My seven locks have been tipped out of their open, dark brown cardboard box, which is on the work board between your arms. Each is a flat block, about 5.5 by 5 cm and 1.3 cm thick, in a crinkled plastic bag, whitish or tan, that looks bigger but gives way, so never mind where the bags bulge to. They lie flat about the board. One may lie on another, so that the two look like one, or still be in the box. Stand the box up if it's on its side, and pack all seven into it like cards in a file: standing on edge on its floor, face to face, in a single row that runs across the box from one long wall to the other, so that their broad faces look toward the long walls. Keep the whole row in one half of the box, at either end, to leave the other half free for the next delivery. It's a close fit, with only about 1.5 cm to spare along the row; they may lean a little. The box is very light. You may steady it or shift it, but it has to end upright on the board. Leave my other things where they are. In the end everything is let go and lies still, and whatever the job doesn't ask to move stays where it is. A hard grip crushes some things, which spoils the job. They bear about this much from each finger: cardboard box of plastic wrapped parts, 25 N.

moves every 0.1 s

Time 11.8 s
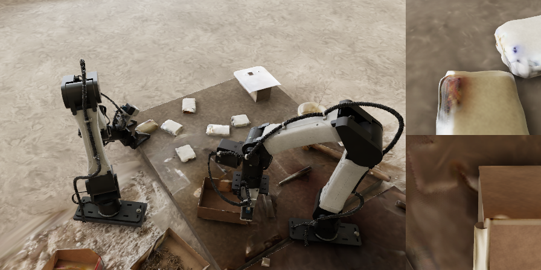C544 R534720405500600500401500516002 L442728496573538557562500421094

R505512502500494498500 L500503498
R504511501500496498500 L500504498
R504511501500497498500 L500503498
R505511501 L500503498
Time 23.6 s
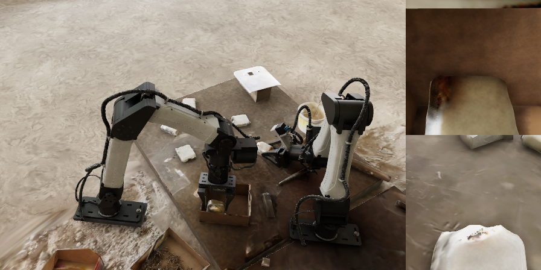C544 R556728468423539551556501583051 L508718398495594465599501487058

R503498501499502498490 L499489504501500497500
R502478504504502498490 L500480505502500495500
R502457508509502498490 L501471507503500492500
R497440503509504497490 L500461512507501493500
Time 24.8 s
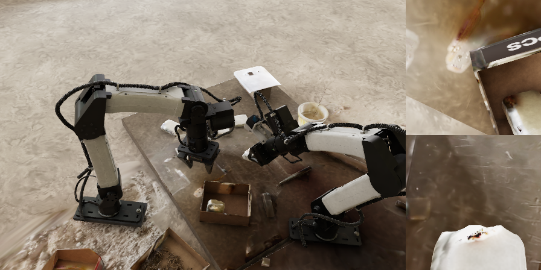C544 R541708446464580548577497564051 L495698421507600501589494455058

R477459481483539493490 L458494562528537489500
R476469477482539495490 L465497563527538487500
R475475472481539496490 L469500562525540486500
R472477470480539499490 L473502560522540485500
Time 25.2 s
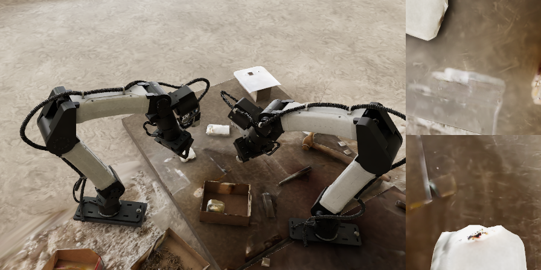C544 R533701436492593536592492539051 L479700440520597517573497431058

R469477468479538501490 L478503555519541484500
R465480463477537503490 L488498543516539484500
R461485457475535504490 L495493533515536483500
R456495448472531506490 L505490518512528486500
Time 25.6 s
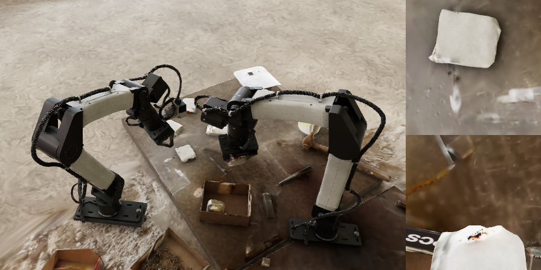C544 R525697428506598521598491515051 L470702454534592519555497416058

R452501443470528508490 L510492507509521490500
R455503448473524509490 L510495501506514493500
R458502455476520510490 L508497501504508495500
R466498469483515510490 L506498501503505496500
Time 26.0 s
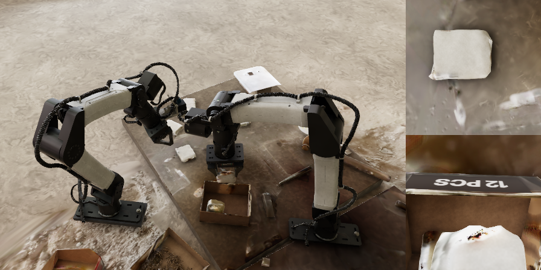C544 R516700414510599496599490495051 L471701455542589517541499409058

R472495480488511510490 L505498502503503496500
R476492488492508510490 L504498502502502497500
R478492491494506510490 L503498501502501498500
R478493492495505510490 L501498501
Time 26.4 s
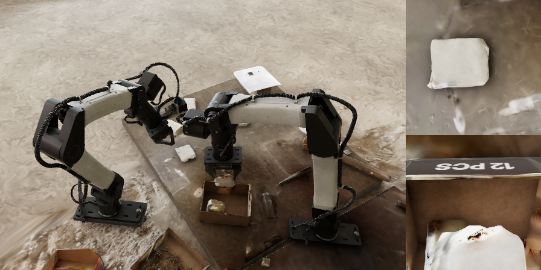C544 R515700412508599492599491491051 L472701455545588518538499408058

R478493493495504509490
R480494494496503509490
R484496496497502507490 L499498500
R489500497498501505490 L499498500
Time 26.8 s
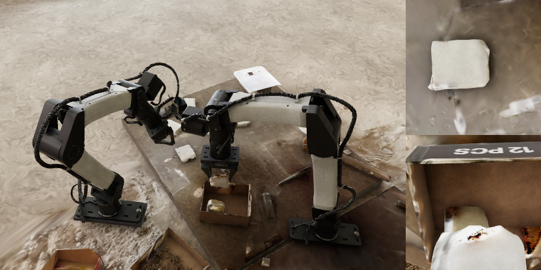C544 R511698410503599488599496488051 L473700455545587518538499408058

R492500499499500503490
R495500501
R497500502
hold
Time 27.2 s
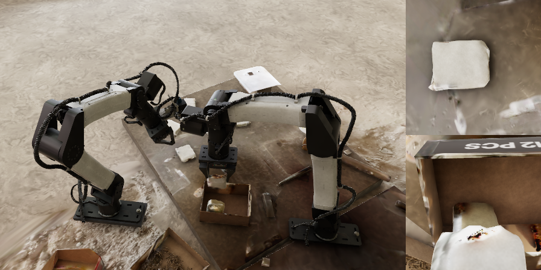C544 R510698410501599487599498487051 L473700455545587518538500408058

hold
hold
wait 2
R501503498497499500490 L502501502501500497533
R502506496494499501490 L505501505503499495533
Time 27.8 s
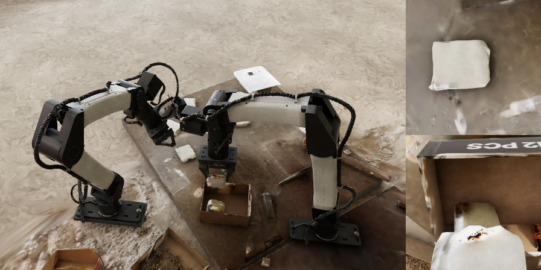C544 R509699410500599486599498487051 L472701455546587519538500408081

R503510491488499502490 L508503508504499492517
R504515486483498502490 L511503510506499489500
R507524485481498501490 L512505513507499486500
R507529484480497501490 L514506514508499483500
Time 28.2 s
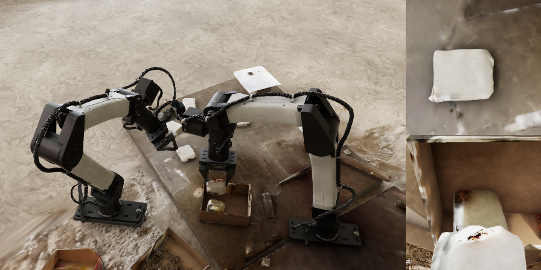C544 R509702407498596474599499488051 L473705457552582522539500408090

R505534486485497501490 L516506516509499482500
R502536489489498502490 L517504517511499481500
R500534490493498502490 L517502518512498480500
R499532491495499502490 L517500519512498479500
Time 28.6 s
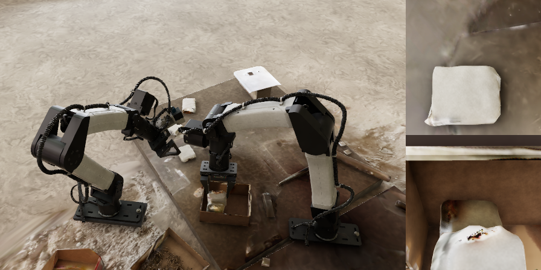C544 R510712404498594465599498490051 L476711458563573528541500409090

R498526490496499501490 L517498520513498479500
R498522488497500501490 L518496521514499479500
R499517486 L517498520513499480500
R501515483 L516499520513499480500
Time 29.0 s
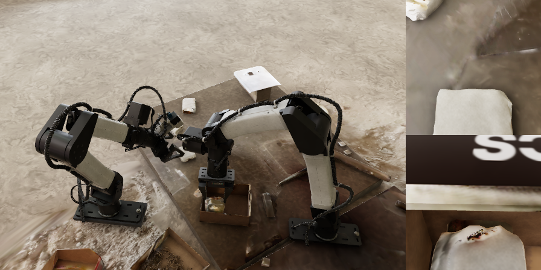C544 R508718403496593465600501491051 L478716461572559535543500410090

R502511484497501499490 L515498519513499481500
R504509485497501498490 L514497518514499481500
R506507488497502497490 L513497516513499484500
R507506489496502497490 L511498515512499485500
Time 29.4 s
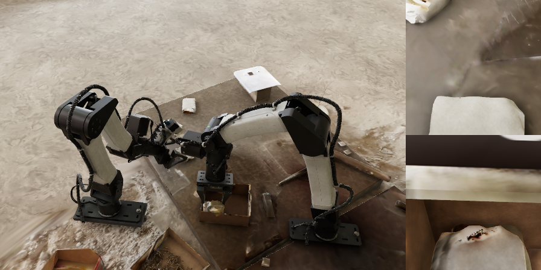C544 R507719401495594465600502491051 L480723463578549539545499411090

R508506490496501497490 L510498513510499488500
R508506490496501497490 L508498511509500490500
R508506490496501497490 L507493509508500492500
R508506490496501497490 L505495507506500494500
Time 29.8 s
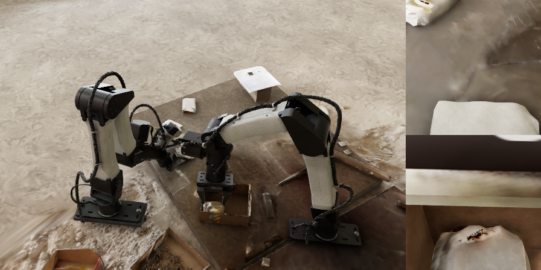C544 R507720401495593465600501490051 L482726465581542541546500411090

R508505491496501497490 L504498504504500496500
R506502493497501498490 L503504502
R506502494497500498490 L502504500
R506502494497500498490 L502505500500500498500
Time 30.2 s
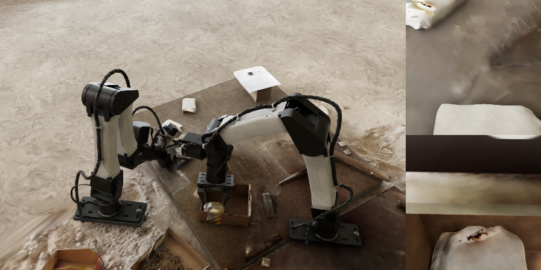C544 R507720401496593465600501490051 L482727465581540542546501411090

R506502494497500498490 L502505500
R506502494497500498490 L502506500
R506502494497500498490 L502505499498500499500
R506502494497500498490 L502505499
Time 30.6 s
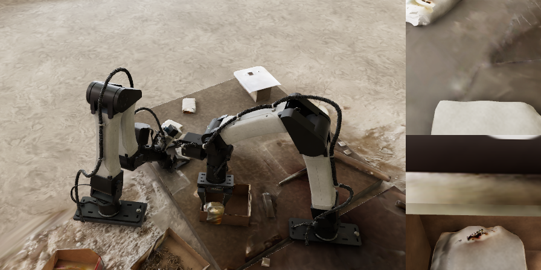C544 R507720401496593465600501490051 L482728465581540542546501411090

R506502494497500498490 L502505498
R506502494497500498490 L502505498
R506502494497500498490 L501505499
R506502494497500498490 L501505499
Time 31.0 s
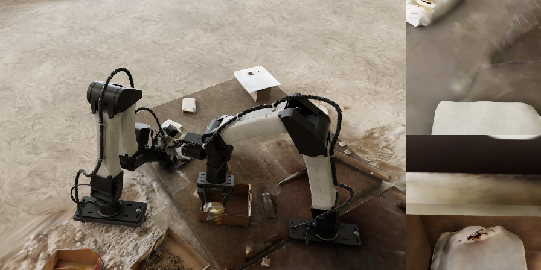C544 R507720401496593465600501490051 L482728466582540542546500411090

R506502494497500498490 L501505499
R506502494497500498490 L501505498
R506502494497500498490 L500505499
R506502494497500498490 L500505499
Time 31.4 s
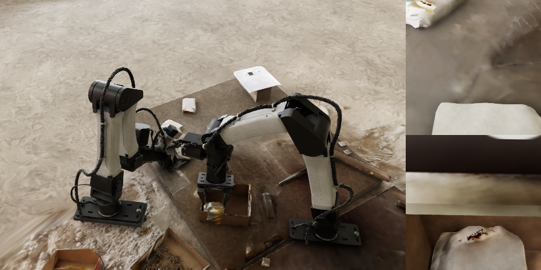C544 R507720401496593465600501490051 L483728466582539543546500411090

R506502494497500498490 L500505498
R506502494497500498490 L499505498
R506502494497500498490 L499505498
R506502494497500498490 L499505498
R506502494497500498490 L499504498
